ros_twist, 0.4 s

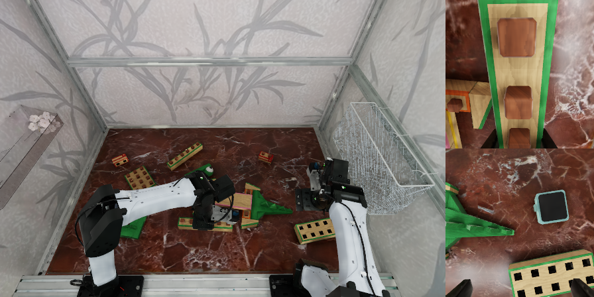R 230 -347 171, 42 0 -91, 0 -100 0, 82. L 186 6 93, 1 1 -100, -100 6 -1, 31. Camera -130 -57 876, 64 0 -77, 0 -100 -1

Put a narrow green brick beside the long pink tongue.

right_twist: {linear: {x: 0.000, y: 0.000, z: 0.000}, angular: {x: 0.00, y: 0.00, z: 0.00}}
right_gripper: {position: 0.082}
left_twist: {linear: {x: 0.088, y: -0.097, z: 0.007}, angular: {x: 0.01, y: 0.01, z: -0.11}}
left_gripper: {position: 0.000}
